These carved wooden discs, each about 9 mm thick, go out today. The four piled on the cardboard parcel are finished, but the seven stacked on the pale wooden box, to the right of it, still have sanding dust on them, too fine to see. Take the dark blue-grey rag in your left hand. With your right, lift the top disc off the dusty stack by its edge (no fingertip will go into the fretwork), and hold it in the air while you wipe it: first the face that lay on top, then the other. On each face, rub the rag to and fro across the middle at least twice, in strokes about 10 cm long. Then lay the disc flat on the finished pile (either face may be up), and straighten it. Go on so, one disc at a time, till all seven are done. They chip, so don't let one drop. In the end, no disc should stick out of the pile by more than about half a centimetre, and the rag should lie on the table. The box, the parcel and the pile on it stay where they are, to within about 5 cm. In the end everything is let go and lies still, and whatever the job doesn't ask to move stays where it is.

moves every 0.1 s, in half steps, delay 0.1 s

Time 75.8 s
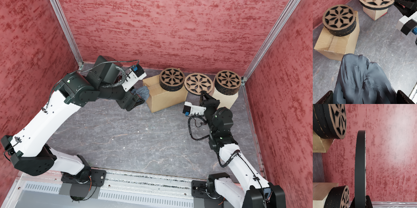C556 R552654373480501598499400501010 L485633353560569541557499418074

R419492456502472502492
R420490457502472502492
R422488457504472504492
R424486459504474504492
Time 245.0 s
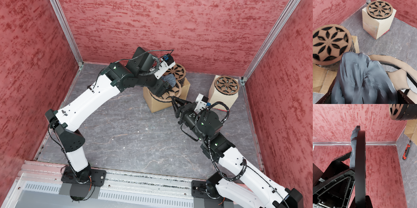C556 R518641355444500583500600500009 L515637375564564543556500417074

R498496498 L566536540489496513490
L517540506489496513490
L467544471487496515490
L426542441487496515490
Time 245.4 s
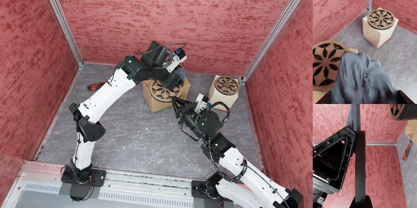C556 R518642355443503582502600498009 L522639380563565543556499417074

R500484502505500506492 L411526432491498513490
R504480504507504505492 L411524434493498511490
R504482504505504506492 L418528440493498511490
R504486504504504504492 L418532442493500511490
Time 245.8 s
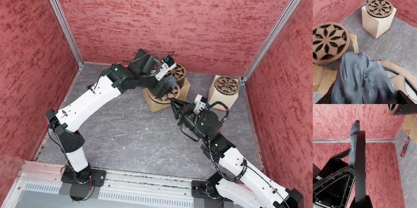C556 R517641354441502581501600499009 L510638370563564543557499418074

R504490504 L416536444491500513490
R504492504 L414538444491500515490
R504492504 L463536475489500515490
R502496502 L513534507490500517490
